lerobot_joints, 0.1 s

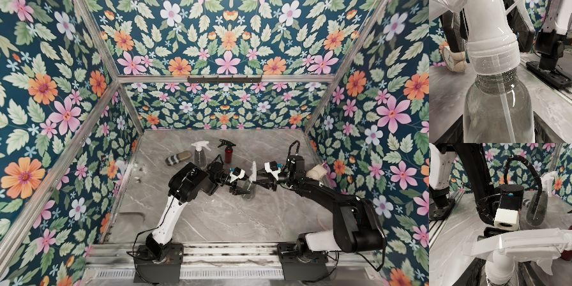R joints 6 82 36 9 -75 -36, 272 -118 182, 11 98 -17, 99 -11 -1, 38. L joints -38 134 61 74 70 -2, 270 -102 102, -31 -95 -1, -95 31 2, 65. Camera -113 69 903, 64 0 -77, -1 -100 0
{"right_j1.pos": 5.6, "right_j2.pos": 82.2, "right_j3.pos": 36.0, "right_j4.pos": 8.6, "right_j5.pos": -74.9, "right_j6.pos": -36.3, "right_grip.pos": 41, "left_j1.pos": -37.7, "left_j2.pos": 134.0, "left_j3.pos": 61.4, "left_j4.pos": 74.3, "left_j5.pos": 70.4, "left_j6.pos": -2.2, "left_grip.pos": 70}

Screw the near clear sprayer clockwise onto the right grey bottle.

{"right_j1.pos": 5.7, "right_j2.pos": 83.5, "right_j3.pos": 34.8, "right_j4.pos": 13.1, "right_j5.pos": -76.1, "right_j6.pos": -35.8, "right_grip.pos": 41, "left_j1.pos": -37.7, "left_j2.pos": 134.0, "left_j3.pos": 61.4, "left_j4.pos": 74.3, "left_j5.pos": 70.4, "left_j6.pos": -2.2, "left_grip.pos": 59}
